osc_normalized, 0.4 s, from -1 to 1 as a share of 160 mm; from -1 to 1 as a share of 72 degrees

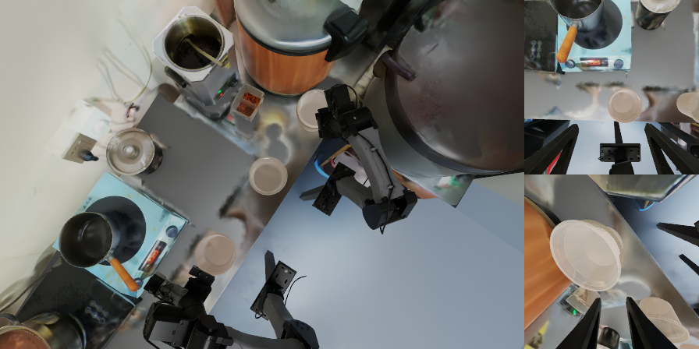R 186 -364 170, 27 -16 -95, -68 67 -30, 36. L 270 275 303, 46 -1 -89, 0 -100 1, 92. Camera 205 -9 1055, 7 -11 -99, -85 -53 0

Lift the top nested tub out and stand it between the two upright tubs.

[-0.001, -0.006, -0.006, -0.001, 0.000, -0.003, 0.23, 0.000, 0.000, 0.000, 0.000, 0.000, 0.000, -1.00]
